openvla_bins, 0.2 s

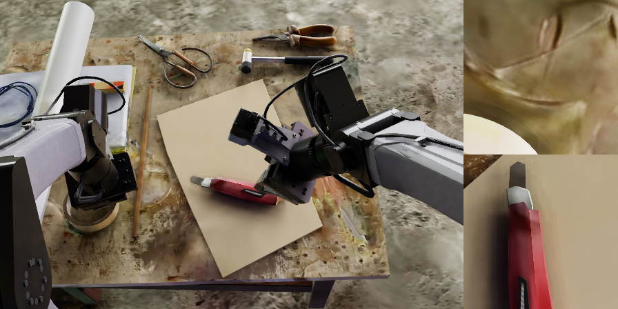R 54 28 717, -52 21 83, 37 -82 44, 49. L -203 73 795, 0 39 92, 95 -30 13, 8. Camera 720, -8 -51 -86

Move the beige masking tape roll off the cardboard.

125 131 133 126 127 125 135 128 130 130 126 129 128 0
